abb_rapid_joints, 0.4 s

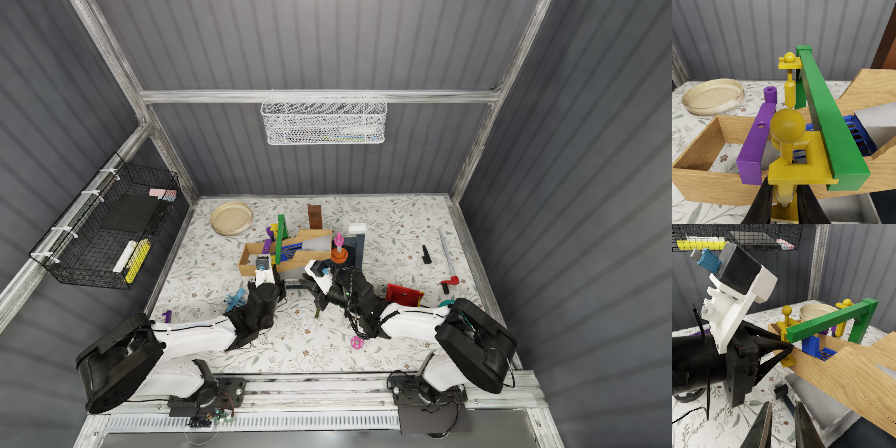R joints 48 83 31 43 -10 -2, 252 35 184, 50 85 -17, 86 -50 0, 16. L joints -48 79 23 33 -50 -16, 312 147 141, 97 5 -25, 5 -100 -3, 15. Camera -119 -55 894, 63 0 -78, -1 -100 -1
T_ROB_R: MoveAbsJ [48.0,82.9,30.7,43.2,-10.0,-2.4], vmax, fine, tool0;
T_ROB_R: g_MoveTo 15.6;
T_ROB_L: MoveAbsJ [-48.2,79.1,23.1,32.8,-49.6,-15.6], vmax, fine, tool0;
T_ROB_L: g_MoveTo 15.2;

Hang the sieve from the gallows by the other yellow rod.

T_ROB_R: g_MoveTo 15.2;
T_ROB_L: MoveAbsJ [-48.7,80.2,22.9,32.2,-49.6,-14.5], vmax, fine, tool0;
T_ROB_L: g_MoveTo 0.0;
